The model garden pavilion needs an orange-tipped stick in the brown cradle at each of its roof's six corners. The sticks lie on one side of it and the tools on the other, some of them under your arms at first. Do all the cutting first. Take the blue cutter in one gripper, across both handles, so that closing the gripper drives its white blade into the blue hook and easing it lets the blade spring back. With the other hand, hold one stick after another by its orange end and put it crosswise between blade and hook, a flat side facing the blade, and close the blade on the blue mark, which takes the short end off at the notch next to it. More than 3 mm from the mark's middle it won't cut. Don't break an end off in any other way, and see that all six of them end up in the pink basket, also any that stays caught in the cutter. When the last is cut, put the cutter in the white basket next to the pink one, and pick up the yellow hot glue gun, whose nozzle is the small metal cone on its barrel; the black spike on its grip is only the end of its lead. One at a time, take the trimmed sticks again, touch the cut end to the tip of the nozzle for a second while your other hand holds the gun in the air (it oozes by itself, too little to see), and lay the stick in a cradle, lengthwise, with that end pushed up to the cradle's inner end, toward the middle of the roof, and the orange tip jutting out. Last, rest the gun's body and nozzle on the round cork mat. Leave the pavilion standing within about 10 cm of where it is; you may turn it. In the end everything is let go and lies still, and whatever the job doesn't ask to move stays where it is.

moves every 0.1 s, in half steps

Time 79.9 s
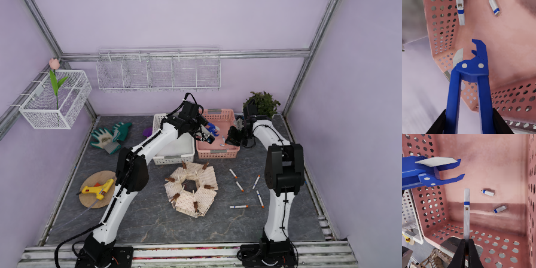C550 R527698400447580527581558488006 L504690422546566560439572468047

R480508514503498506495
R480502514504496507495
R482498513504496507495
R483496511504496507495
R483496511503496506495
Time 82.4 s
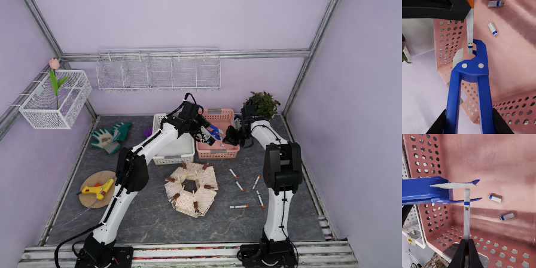C550 R525698402444578528579560491006 L508690418554566552440573469047

R501504496 L511504477490510496500
R501504496 L511504480492508497500
R501504499 L510504482492508497500
R501500499 L507502484494506497500
L507504487496504499500
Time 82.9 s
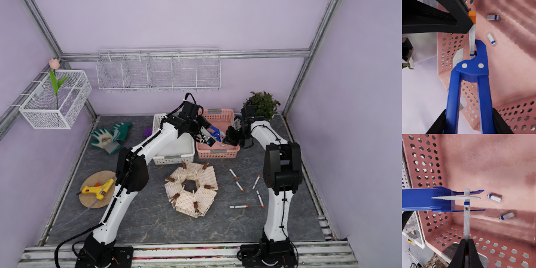C550 R525699402444578528579560490006 L509690415558567547440574469047

L504506490
L503506492
L503506492
L503506492
L503506492
L501506493
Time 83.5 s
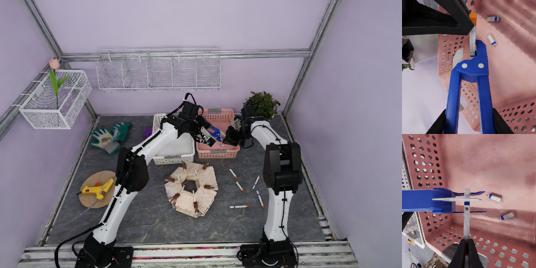C550 R525699402444578528579560490006 L509690415558567546440574469047

L500506494
L499504496
L500504497
hold
hold
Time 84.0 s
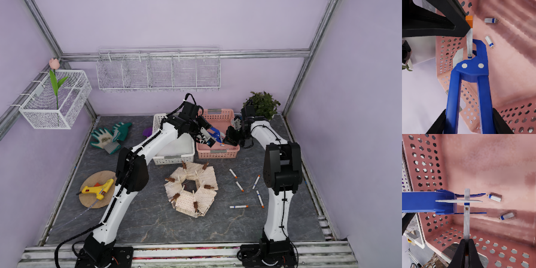C550 R525699402444578528579560490006 L509691414558568545440573468047

hold
L499498501500500500481
L500498500500500500481
L500498500500500500489
L501496501
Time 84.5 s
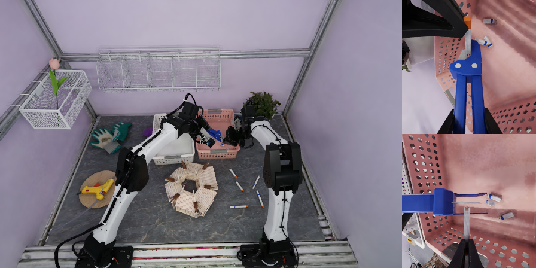C550 R525699402444578528579560490006 L509691414558568545440573468031

L500496503
L500496503
L501496501501500499516
L501496501501500499516
L501496501501500499508
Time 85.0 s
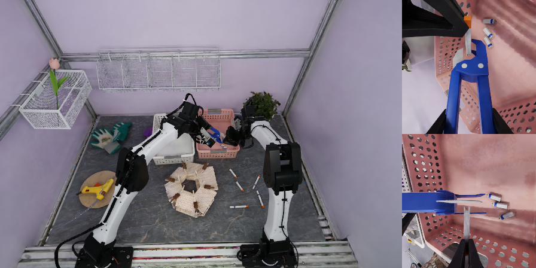C550 R525699402444578527579560490006 L509691414558568545440573468047

L501496501
hold
L501496501
hold
hold
hold
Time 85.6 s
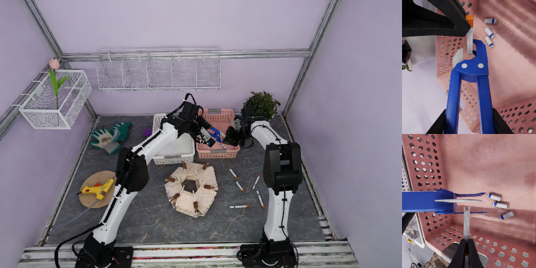C550 R525699402444578527579560490006 L509691414558568545440573468047

hold
hold
hold
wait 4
L493496510504496501500
L487494518508490506500
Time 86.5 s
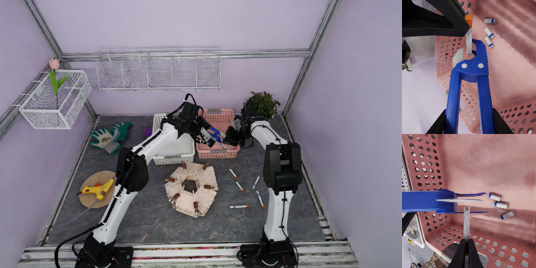C550 R525699402444578527579560490006 L509692414558568545440573468047

R506480500 L484492524511488506500
R510462499 L483490528513486507500
R510450485510496496495 L481490527511486506500
R509444475523492492495 L483490525511488506500
R510444453535488488495 L483490522511488506500
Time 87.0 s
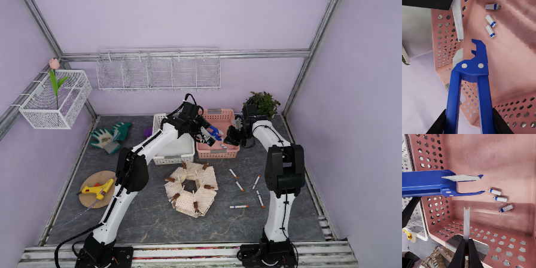C550 R526694398445579529581559493006 L507691417554567551440573468047

R509450443544484485495 L484490521510488507500
R512458446551484483495 L483490520508488506500
R512464455554484481495 L484486521510488504500
R516478456555484476495 L484486521510488504500
R523488458557484475495 L483486522510488504500
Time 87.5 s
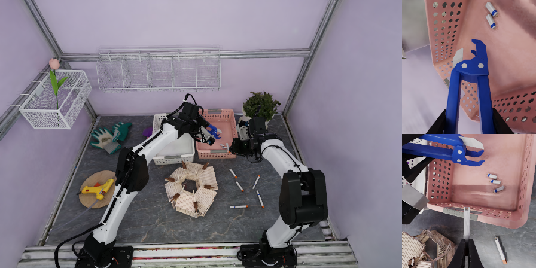C550 R530690382451575544586549513006 L506691419550567555439573468047

R533504456551486472495 L484486518510490504500
R540512461547490471495 L487488515508492503500
R541512471540494472495 L490488513506494503500
R544520473533494471495 L491486511506494503500
R550524474527496471495 L491482511507494501500
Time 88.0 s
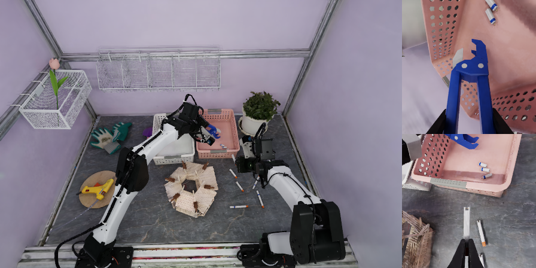C550 R537696370460573555591530527006 L505692420548566557439572468047

R553532468521496468495 L491484511507494501500
R537522480516496476495 L494484508506496500500
R530534499510492473495 L496484507
R527550513506490472495 L499486504
R527562513502490470495 L499486504
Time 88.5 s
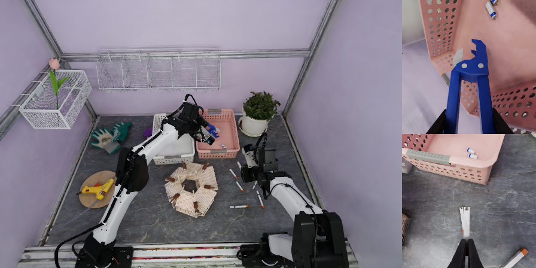C550 R544704365469576557594514532006 L504692421547566559439572467047

R520568517496488473495 L500486503
R514554526499488476495 L499486501
R510542533500488480495 L499486501
R507524530503492486495 L499488501
R504514530507494490495 L499488501
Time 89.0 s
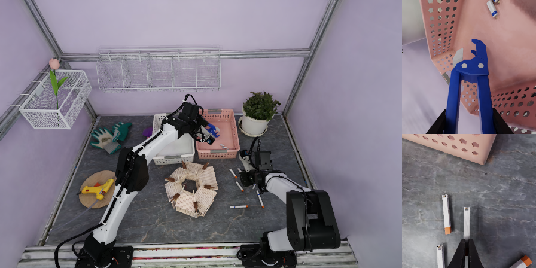C550 R547715365476583550593504537006 L504691422547566559439572468047

R501508530509496494495 L500490500
R500510528507496496495 L500492500
R500510523506496497495 L501494499
R500512520506498497495
R498512518507498499495
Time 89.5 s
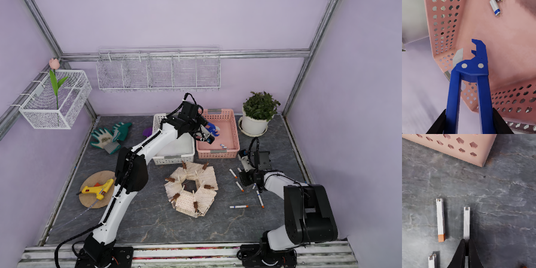C550 R547717368477583551592502538006 L504690422547565560439573468047

R500516514
R499518510
R499516504
R499512504
R499510504
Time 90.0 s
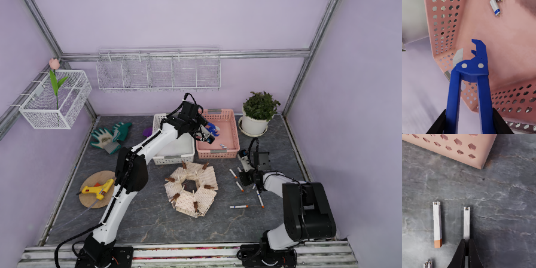C550 R547719369477582553592501539006 L504690422547565560439573468047

R499510504
R499510501
R500508500
R500504500
R499504499
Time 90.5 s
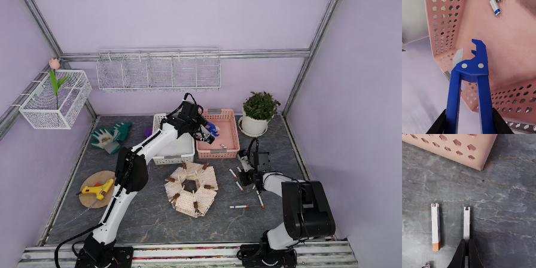C550 R547719370477581554592500539006 L504690422547565560439573468047

R499504499
R499504496
R499504496
R499504496497500500515
R499504496497500500515
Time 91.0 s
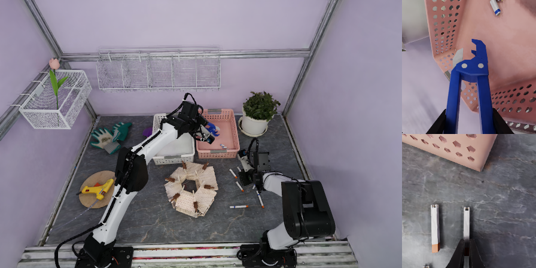C550 R547719370477581554592500539014 L504690422547565560439573468047

R499504496497500500512
R500504494
R500504494
R500504494
R499484496
R499462496
R499446490497496500500
R497432489501492501500
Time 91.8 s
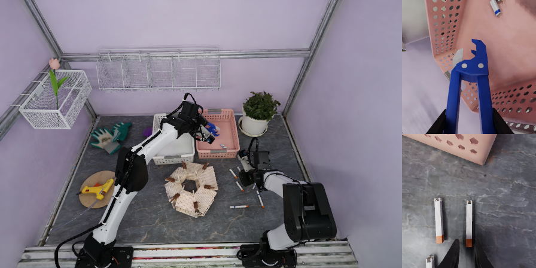C550 R547718367477584550592502539020 L504690422547565560440573468047

R496438484507476501500
R495452475507462501500
R493468462507450501500
R490474456508444503500
R486474452510440504500
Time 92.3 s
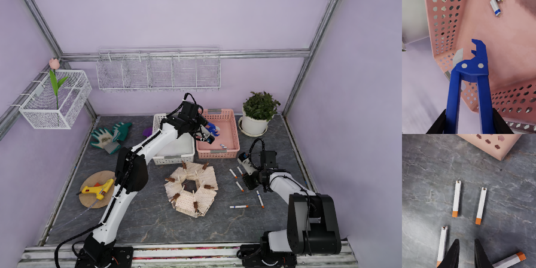C550 R548714360468584543581502558020 L504690422547565560440573468047

R485478448508438506500
R483482443507438504500
R482482442506436506500
R482480442508436506505
R485476445510438507505
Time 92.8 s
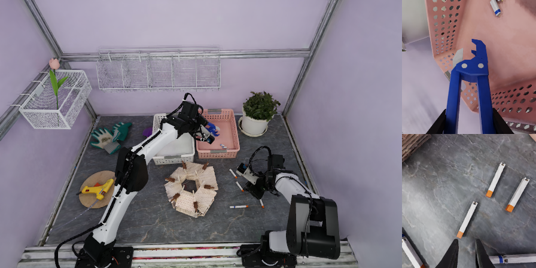C550 R547715348455585527556504583023 L504690422547565560440573468047

R486474449511438509500
R486474449508438509500
R486478449508440509500
R485480450506444509500
R488480459506456509500
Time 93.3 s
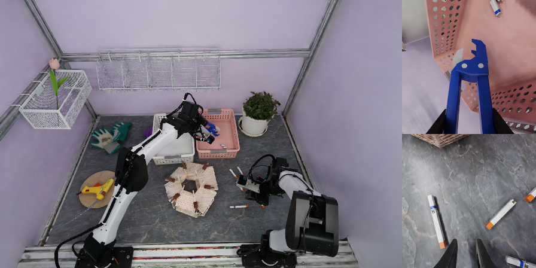C550 R546714339448584512527503596024 L504690422547565560440573468047

R489478469506462509500
R492478474506470509500
R492480477503474509500
R492482480503478509500
R493482484503484509500
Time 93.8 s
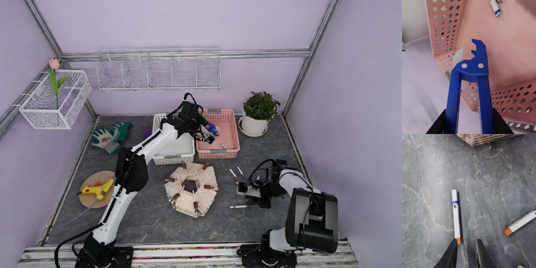C550 R546714333445584501506502600024 L504690422547565560440573468047

R494482486501484507500
R496482484501484507500
R494482486501486507500
R496482490501492504500
R497482494501496504500
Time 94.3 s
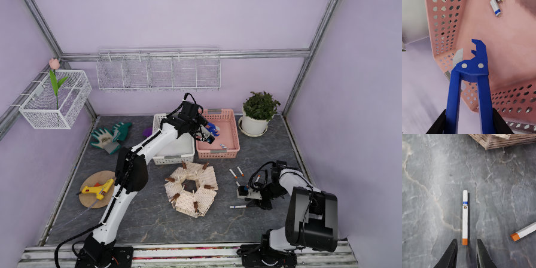C550 R545714330444583497497502600024 L504690422547565560440573468047

R497484497
R499484499
R499484499
R499484499
R499484501
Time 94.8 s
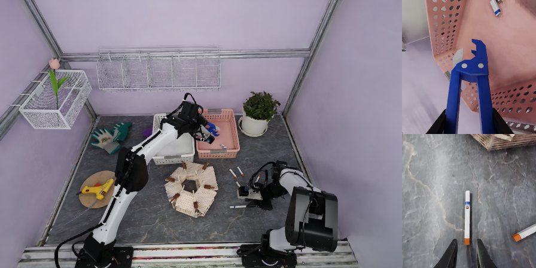C550 R545713330444583496497502600024 L504690422547565560440573468047

R497486503
R497490503
R496494501
R497498503
hold
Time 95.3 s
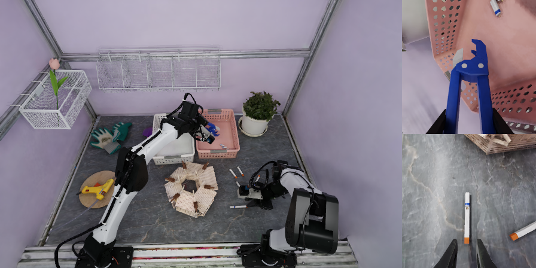C550 R545712330443582497497502600024 L504690422547565560440573468047

hold
hold
hold
R500514497
R500530492
R500540492
